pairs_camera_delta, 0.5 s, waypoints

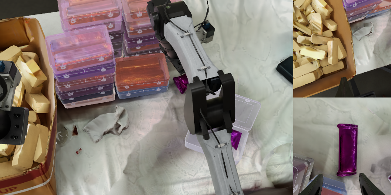R 113 -101 1055, 34 33 88, 50 73 -47, 61. L -259 55 712, 5 10 99, 100 8 -6, 0. Camera 929, 0 -54 -84

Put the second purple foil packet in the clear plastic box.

R: position x=+22 y=+6 z=+9 rotation rx=-4.5 ry=-5.7 rz=+4.7 grip=+1 | L: position x=+0 y=+0 z=+0
